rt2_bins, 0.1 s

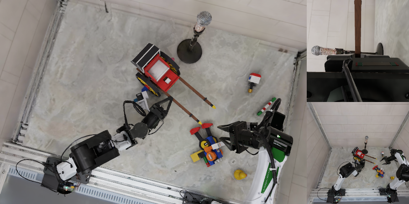R 308 -263 183, 3 62 -78, 85 40 35, 43. L 394 -46 115, 88 -47 1, -2 -5 -100, 10. Camera 236 -15 1139, 13 3 -99, 24 -97 0

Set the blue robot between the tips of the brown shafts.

0 123 124 124 133 143 111 133 128 128 128 128 128 128 255
